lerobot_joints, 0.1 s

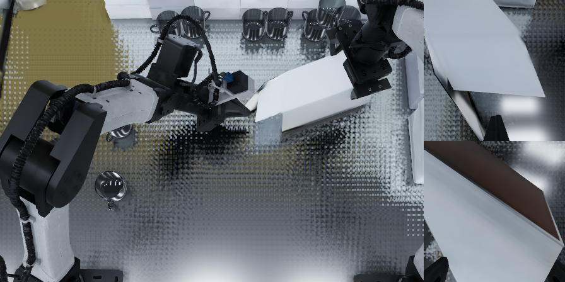R joints 12 119 99 -66 -6 81, 404 -209 90, 4 11 -99, -93 -35 -8, 94. L joints -27 119 65 1 51 43, 339 -12 50, -2 -86 -50, -100 0 4, 0. Camera -9 16 852, 34 4 -94, 2 -100 -4
{"right_j1.pos": 11.8, "right_j2.pos": 119.1, "right_j3.pos": 99.3, "right_j4.pos": -66.2, "right_j5.pos": -5.6, "right_j6.pos": 81.0, "right_grip.pos": 100, "left_j1.pos": -27.3, "left_j2.pos": 119.4, "left_j3.pos": 65.0, "left_j4.pos": 1.3, "left_j5.pos": 51.2, "left_j6.pos": 43.4, "left_grip.pos": 0}

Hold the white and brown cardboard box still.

{"right_j1.pos": 11.7, "right_j2.pos": 122.9, "right_j3.pos": 99.4, "right_j4.pos": -67.3, "right_j5.pos": -5.0, "right_j6.pos": 81.0, "right_grip.pos": 100, "left_j1.pos": -27.3, "left_j2.pos": 119.3, "left_j3.pos": 64.8, "left_j4.pos": 2.8, "left_j5.pos": 49.2, "left_j6.pos": 42.4, "left_grip.pos": 0}
